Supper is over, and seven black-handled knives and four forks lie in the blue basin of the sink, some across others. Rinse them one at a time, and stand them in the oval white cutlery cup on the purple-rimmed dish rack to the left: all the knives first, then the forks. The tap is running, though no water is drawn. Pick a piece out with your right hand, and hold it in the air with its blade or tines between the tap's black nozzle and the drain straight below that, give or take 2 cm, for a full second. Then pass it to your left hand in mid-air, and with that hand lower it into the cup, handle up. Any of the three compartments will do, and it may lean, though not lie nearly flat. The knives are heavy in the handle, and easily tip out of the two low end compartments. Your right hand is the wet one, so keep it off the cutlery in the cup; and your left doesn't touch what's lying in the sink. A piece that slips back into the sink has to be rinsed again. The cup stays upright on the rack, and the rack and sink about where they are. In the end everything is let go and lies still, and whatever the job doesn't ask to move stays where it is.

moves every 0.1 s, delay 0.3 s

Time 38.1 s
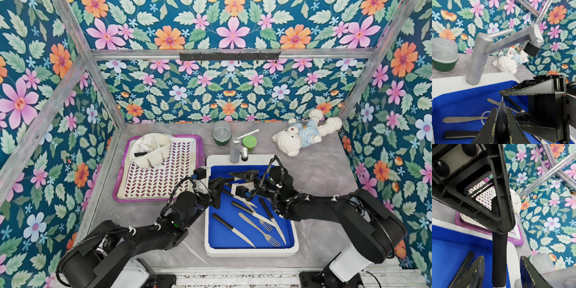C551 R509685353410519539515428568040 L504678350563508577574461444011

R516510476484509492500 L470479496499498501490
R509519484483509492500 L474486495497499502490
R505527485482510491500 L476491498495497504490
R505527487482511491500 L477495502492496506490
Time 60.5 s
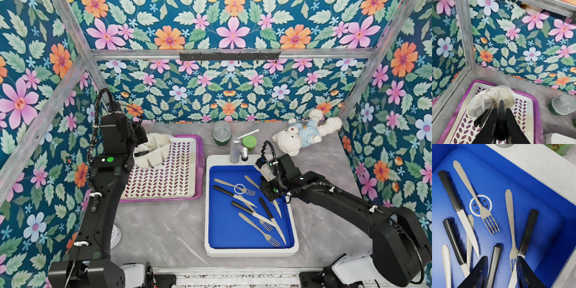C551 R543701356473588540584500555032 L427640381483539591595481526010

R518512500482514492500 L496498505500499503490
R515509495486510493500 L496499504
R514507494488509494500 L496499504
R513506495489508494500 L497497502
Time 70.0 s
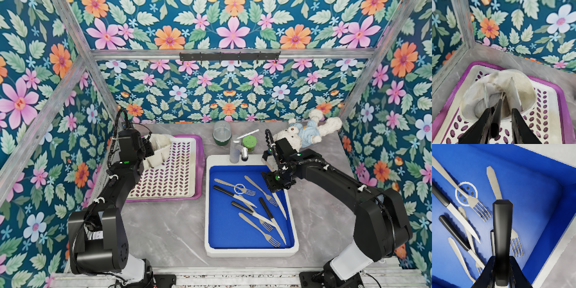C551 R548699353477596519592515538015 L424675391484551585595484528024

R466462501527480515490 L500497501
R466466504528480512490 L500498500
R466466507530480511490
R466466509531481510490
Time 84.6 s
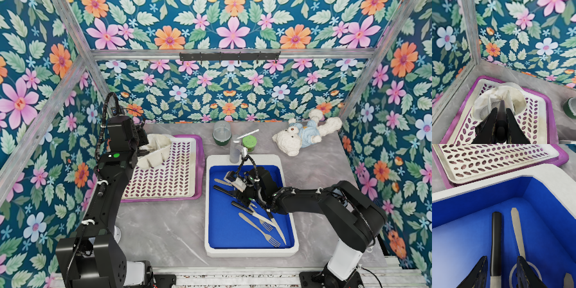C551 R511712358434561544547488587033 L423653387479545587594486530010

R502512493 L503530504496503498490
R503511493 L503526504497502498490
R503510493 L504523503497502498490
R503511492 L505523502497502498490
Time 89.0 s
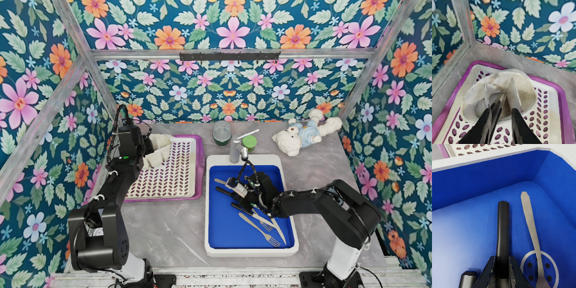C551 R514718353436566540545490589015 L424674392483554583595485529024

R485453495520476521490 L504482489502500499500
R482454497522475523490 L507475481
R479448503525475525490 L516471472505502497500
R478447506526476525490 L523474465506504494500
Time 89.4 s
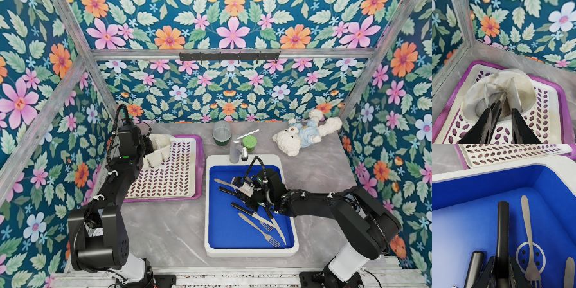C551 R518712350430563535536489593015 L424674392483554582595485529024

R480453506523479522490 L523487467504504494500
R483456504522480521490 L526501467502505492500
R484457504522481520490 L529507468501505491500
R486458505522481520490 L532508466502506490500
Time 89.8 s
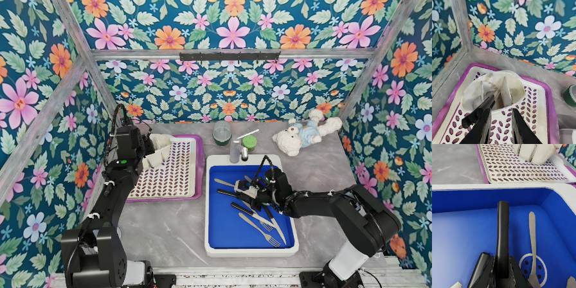C551 R516708349416548525520483597015 L429663383486548586595481525024

R487458505522481520490 L534503466504506489500
R487456506522481520490 L534502467505506489500
R487454508523481520490 L535503467506506488500
R487454509522484518490 L524503478505505491500
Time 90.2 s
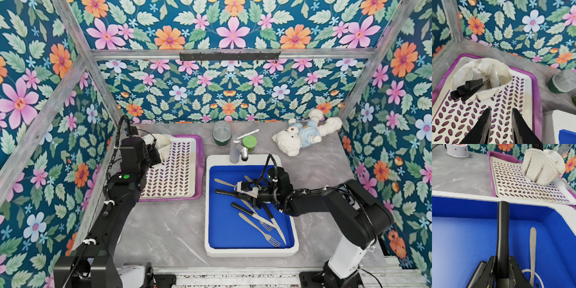C551 R515706348409538518510478597015 L437665375494548588595475521024

R489455509522485517490 L524502479505504491521
R490457507522484517490 L526502479506504490521
R491458508522483518490 L534504473507506489511
R492462507520486516490 L523502480507503491500
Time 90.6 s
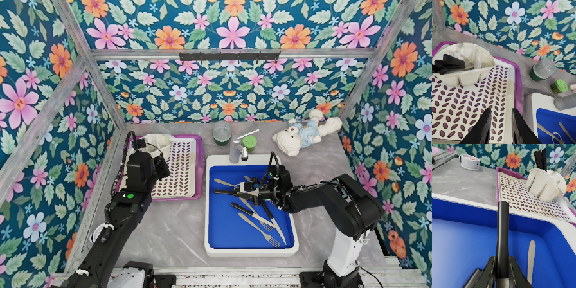C551 R513703349404527509500471596015 L448666364505544589593465513034

R494462506521485516490 L521501483507502491500
R494461505521484516490 L524503483507502490500
R494461507522483517490 L531506478508504489500
R496464505520486514490 L521503483507501491500
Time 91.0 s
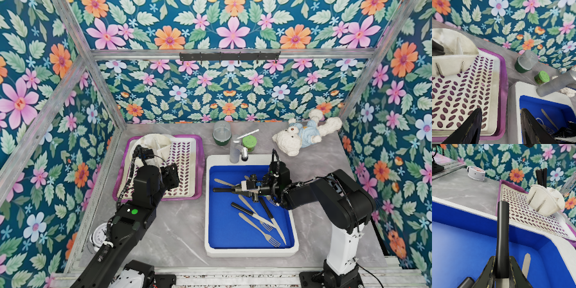C551 R512700350402518501494464593015 L458668357515540591590457504045

R497466503519487513490 L520501486507500490500
R498467502518487513490 L523502487508500489500
R498469504518487513490 L530507482508503488500
R499472503516489511490 L520504487507501490500
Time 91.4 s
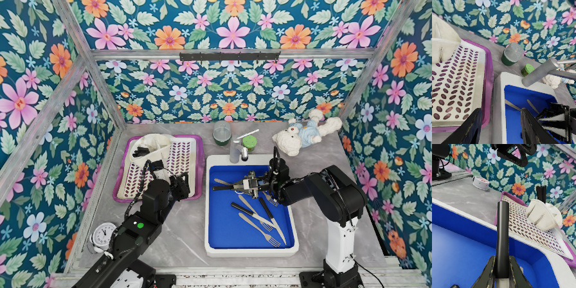C551 R510697351401510492488455589015 L468670350524534591586450496045

R500473501515491510490 L519501489508499489500
R500473500514492509490 L523500489509500487500
R500475502513493508490 L530506486509502487500
R501478502512494507490 L531508488508502486500
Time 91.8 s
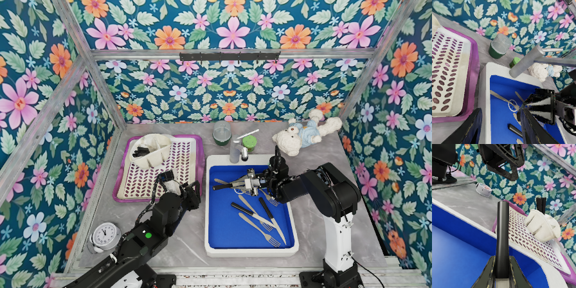C551 R509695352401505486485450585015 L478674344531530590583445489045

R501479502511495506490 L532506491509501485500
R502480502511496506490 L526499494509500485500
R502481502510496505490 L521492504509499485500
R501483502510497505490 L515487513508498486500
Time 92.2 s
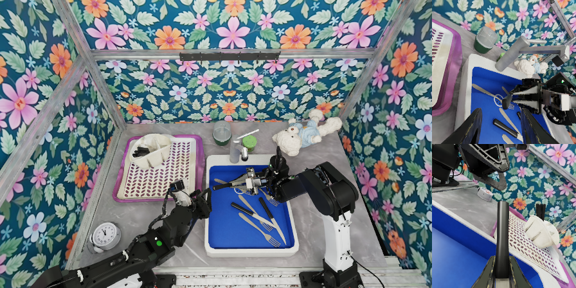C551 R509694352402502482484447583015 L491680339540522589576439480045

R501488501507498504490 L514485516508499488500
R500493499505499503490 L510485512506500490500
R500497500503500501490 L507482513506500491500
L505484513505500492500
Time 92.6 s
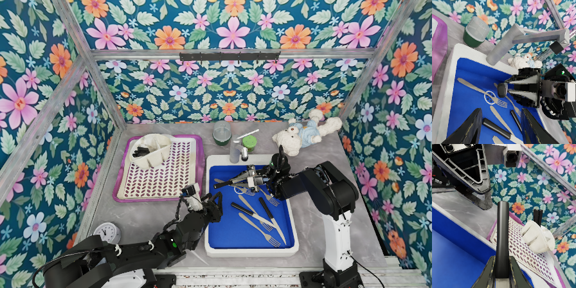C551 R510690353402500479483442580015 L498685340542518589573436478045

L505490513503500495500
L505493511502501496500
L504493510502501497500
L503494508502501497500
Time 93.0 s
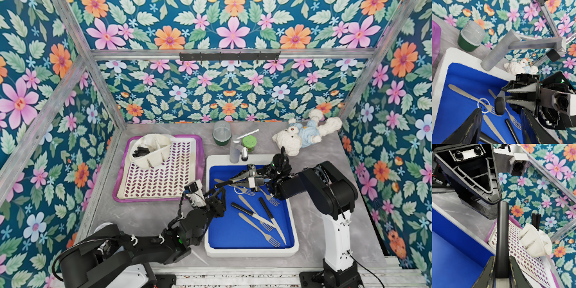C551 R510689352402499478483439577015 L500683343541512590570433477045

L503496508502501498500
R500498500 L503497508502501498500
R500497500 L502496507502501498500
R500497500 L501495504502502498500
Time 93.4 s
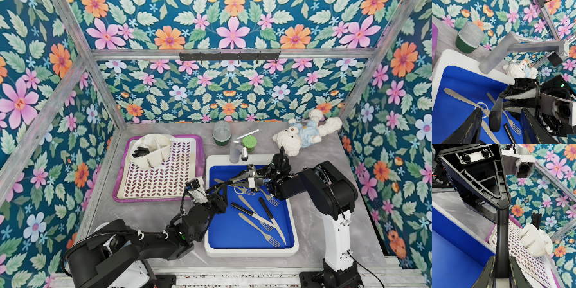C551 R510690352402499478483439578015 L501682346541512590570432477045

R500496500 L500494502502502498500
R500496500 L499494502
R500496500 L499495502
R500497500 L499495502
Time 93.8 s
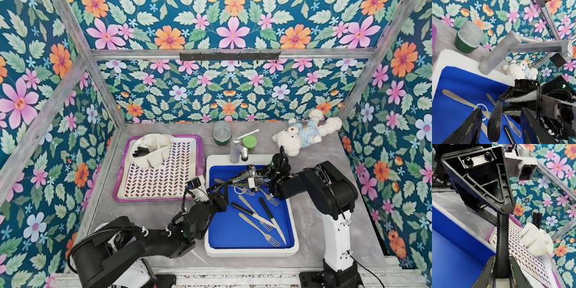C551 R510690352402500478483439578015 L502683348541511590569432477045

L499496501
L500497500
hold
hold
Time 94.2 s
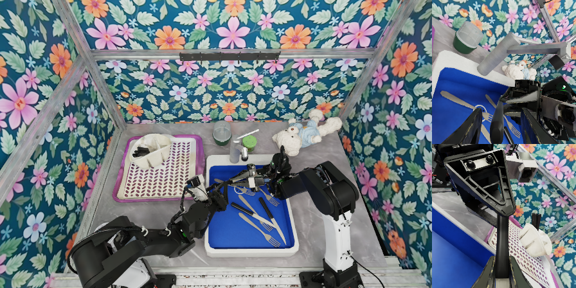C551 R510689352402499478483439577015 L502682348542510590568431476045

hold
hold
L499501500500499500460
L499501499500499500460
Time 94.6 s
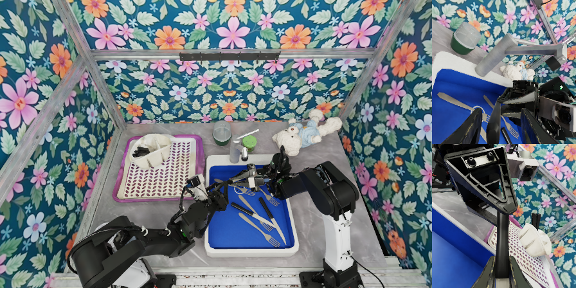C551 R510689353402499479483439577015 L502681348543509590568431475045

L499501499500499500476
R499502500 L501499499500501499490
R499502500 L501499499500500499490
R500502500 L501499499500500499490
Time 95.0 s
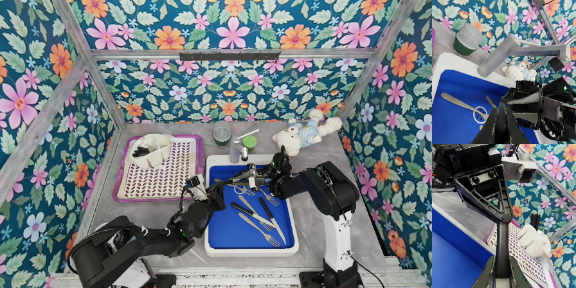C551 R510688353402499479484438577015 L501682349542510590569431476010

R500502500
R500502500
R500502500
R500502500
R500502500
R500502500
R500502500
R500502500
R500502500
R500502500
R500502500
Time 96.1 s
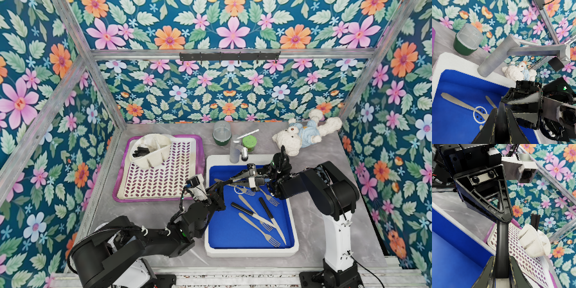C551 R510688352402499478483438577015 L501682349542510590569431476010

R500502500
R500502500
R500502500499500500521
R500502500499500500521
R500502500499500500518
L499502501
R500502499 L498504501
L498504501
R506500500 L498504501
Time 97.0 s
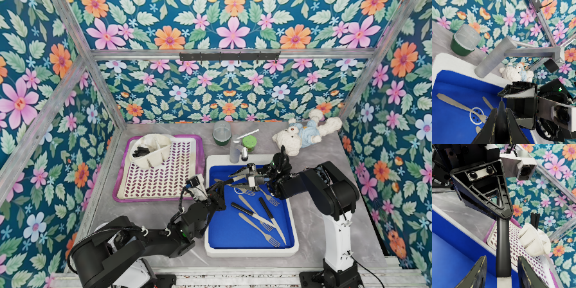C551 R510688353402499479484439578035 L502681348542508590567430475010

R513499501 L499504501
R525501503499502498500 L494501498
R536504503497504495500 L490497495
R531504499494507491500 L479487491499500502490
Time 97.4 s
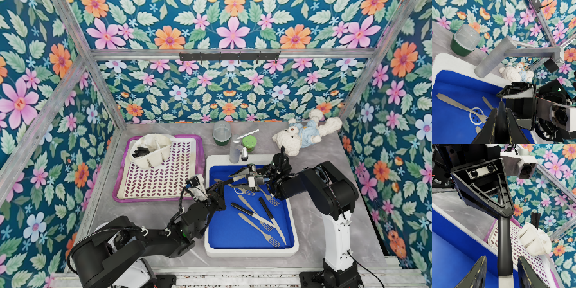C551 R510689353402499480484439578036 L502681348542508590567430475010

R522498494494509489500 L470481490499499504490
R511498491495507490500 L471485493499498504490
R506506491493507489500 L471490498497497509490
R504512493491508489500 L472499503494497514490
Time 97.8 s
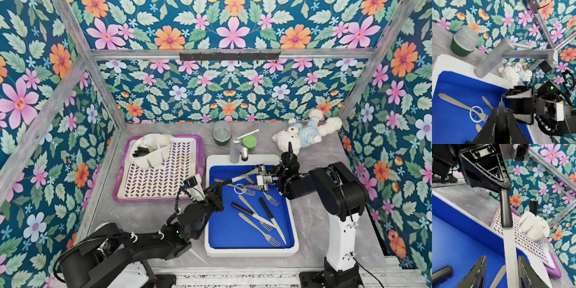C551 R520691355401504487487445583036 L499677346543507590566429474010

R504511492491510488500 L468494506493497517490
R502504493495507491500 L478490505495498513490
R501500493496507491500 L480487506495499513490
R500501493495507491500 L479491508494499515490
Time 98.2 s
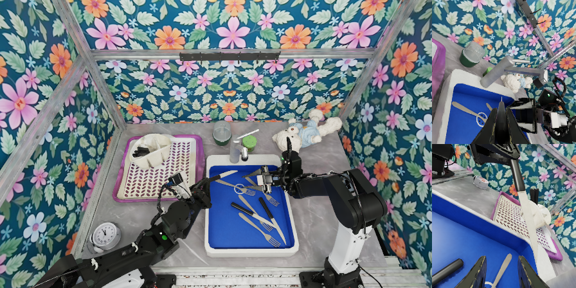C551 R522694354401515497490455589036 L487668346537508592570432478010

R500502491494509490500 L472484511494497516490
R500500492496506492500 L480484507496498512490
R500500493495507492492 L481483506496499512490
R501501494494508491492 L479485508495498514490
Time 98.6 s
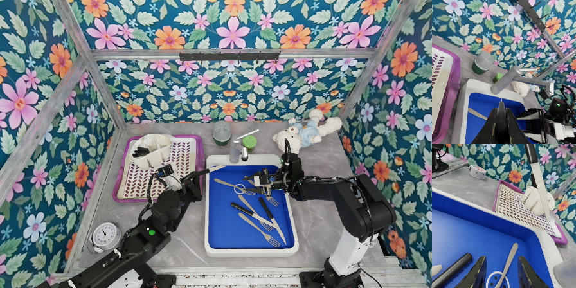C551 R522695352403524504494461592036 L478661349532515594577438484010

R501501491493509490495 L472478512495496515490
R500499492494507492500 L480480509497498512490
R501499493494508492500 L480483509496499512490
R502501493493509491500 L478487511495498513490
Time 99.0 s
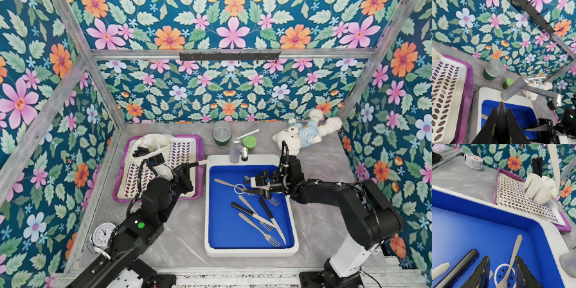C551 R523697351406532509497466594028 L472654352527519594582444488010

R502502491492510490500 L472480514495497514490
R501500492494507493500 L480482510497498512490
R502500493493508492500 L479483510497499512490
R502502493492509491500 L477484512496498513490
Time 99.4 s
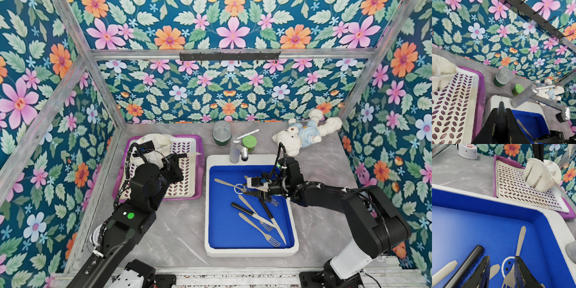C551 R522699349411543515504473596028 L463645357518525595588454495010

R502501491492510490500 L469480518496496514490
R501497493495507493500 L478483513498498511490
R502497495495508493500 L477487513497499511490
R502497496494509492500 L474490516497498512490
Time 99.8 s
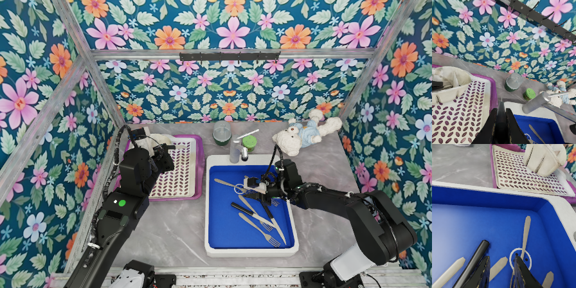C551 R523701347417553519510481598028 L454639361511529595593463501010

R500496494494510491500 L466487522497496514490
R499492497496507494500 L476489517498498511490
R499490499497508494500 L476495517498499511490
R500490500496509493500 L474501520498499510490
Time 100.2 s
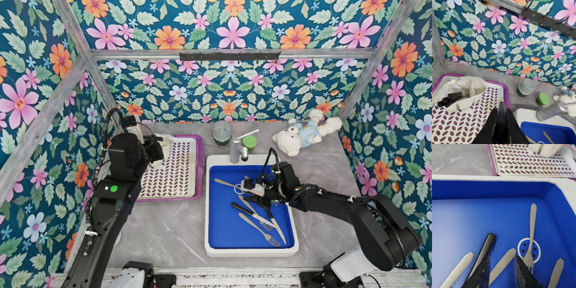C551 R524705345425563521517488598028 L445635367503532595596472506010

R498490498496510492500 L468503525498498511490
R498488499497508494500 L476501521499499509490
R499489499497508494500 L481499519501500508490
R500489499497508494500 L485496517504500507490
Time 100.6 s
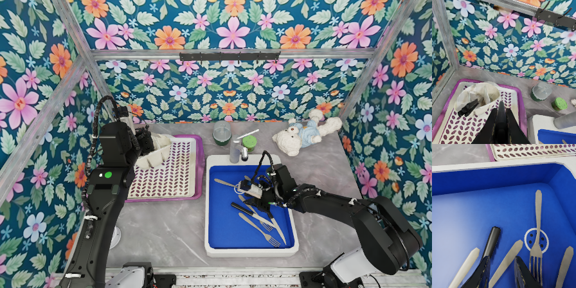C551 R524707344432570522523492597028 L437635372497536593597480510010

R499489499497508494500 L483495518505500506490
R499489499497507495500 L485495517505500505490
R499489500498506497500 L488495515504500505490
R499491498497507495500 L490495513504500504490
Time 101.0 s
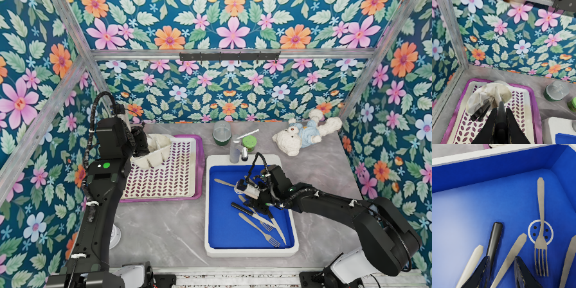C551 R524708342440577523530495595028 L431640377493539592598487513010

R498493497495508494500 L491495512503500504490
R497493497494509492500 L490495511504500504490
R498495498495507494500 L492494509504500503490
R501498496494508492500 L495492508504500503490
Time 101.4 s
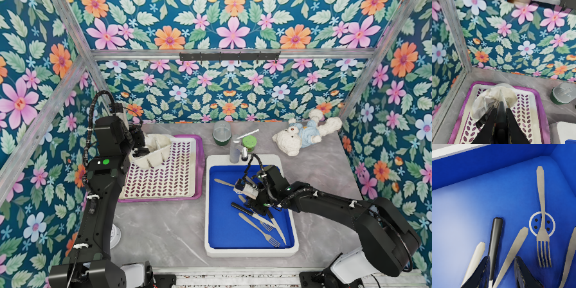C551 R525708341447582524537497593028 L428641380492539592599489513010

R502500494493509491500 L497492506503500502490
R500497496495507493500 L497494506503500502490
R499496497496506495500 L497493506503500502490
R501495498497505496500 L497493505503500502490
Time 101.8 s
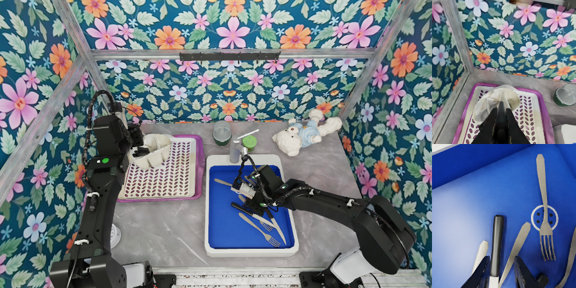C551 R525709340456587522545499590028 L426641381491538592599491514010

R499494499498503498500 L497494504
R497493499 L497493503
R496492500 L498494502
R496491500 L499496501
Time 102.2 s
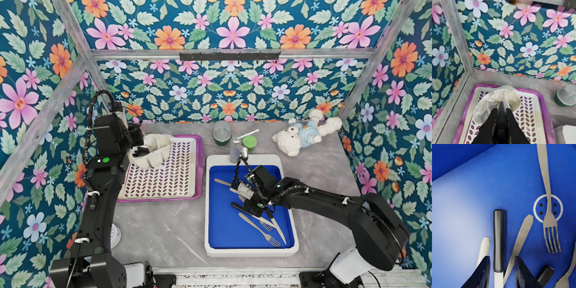C551 R525710339463591521551501586028 L426642382491538592599492513010

R495491501
R495492501
R497494500
R498497499
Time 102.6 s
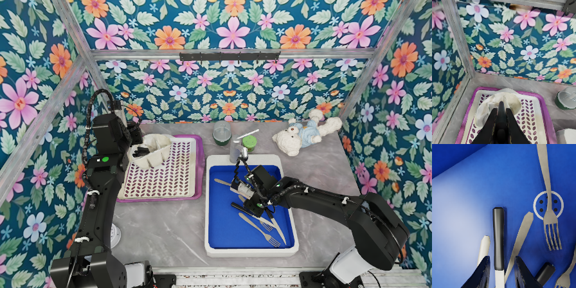C551 R526710339465591520552501585028 L425640383490535593599492513010

R499498499
R499498500
R499498500
R499498500
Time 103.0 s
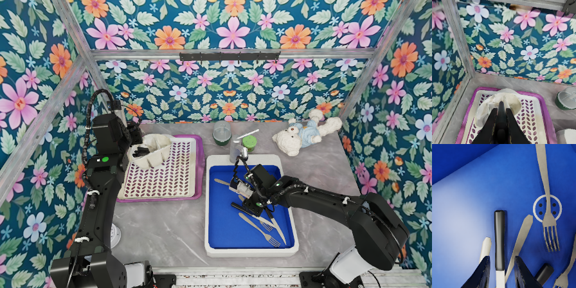C551 R525709339464591520551501586028 L425640383490535593599492513010

R499498500
R499498500
R499498500
R499498500
R499498500
R499498500
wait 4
R499502500500499500504 L500506502498500499490
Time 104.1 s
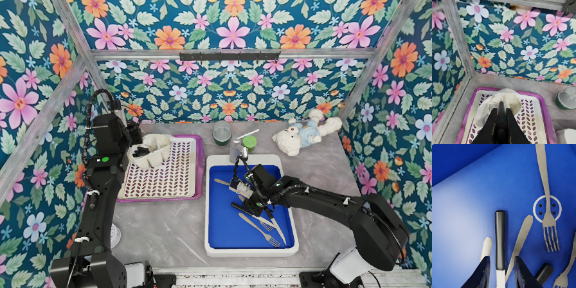C551 R525708339464591521551501586028 L425640383490535593599492513010

R497503500 L500512504497500499490
R495508500 L499526508493500499490
R494513500 L499539513490500498490
R495514500 L499536511491500499490
R498521500 L499540511490500499490
R502528499 L500542511490500499490
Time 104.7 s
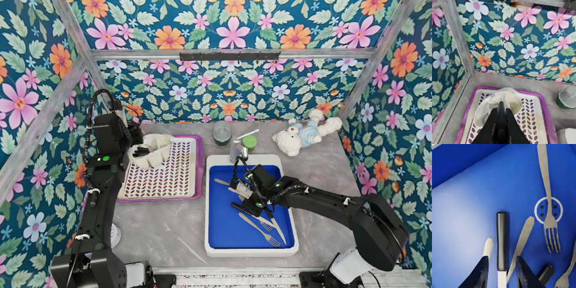C551 R523708339462590521550501586031 L425644384491539592599492513010

R504530498498500497500 L500542511490501499490
R505530496498500497500 L500543511491501499490
R504526497498500497500 L500538510493501499490
R504524498 L500532509495500500490
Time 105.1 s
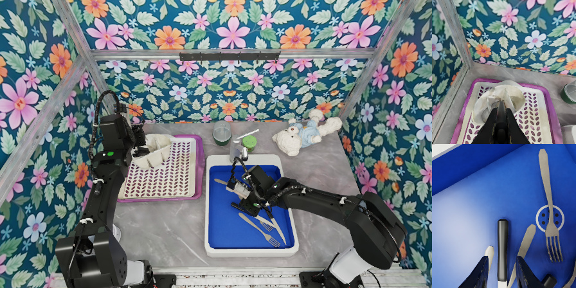C551 R522711340461590522550500587031 L424654388491548587599492514010

R504522498498501497500 L500525508497500500490
R505522497498501497500 L501522507
R505520496498501497500 L501519506
R506520496498500497500 L501518506
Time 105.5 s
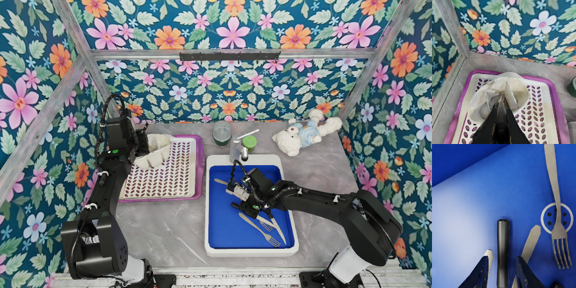C551 R521714340461589522550500587031 L424664391492553584599492514010

R506520496498500497500 L501518505
R507520496497501496500 L502518505
R507519496497501496500 L502516503
R507519496497501496500 L502516503
